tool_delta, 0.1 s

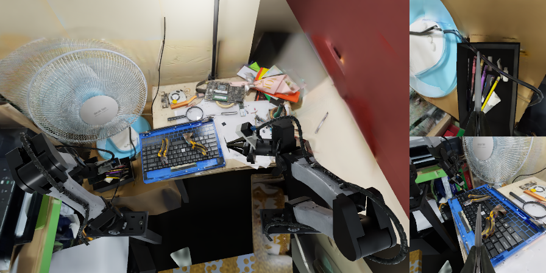R 71 735 353, -93 30 22, 25 9 96, 6. L -453 964 352, 18 91 38, 33 31 -89, 4. Camera 888, -2 88 47, 100 2 0

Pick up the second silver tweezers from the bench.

R538491519512512494496 L496504518501503501496
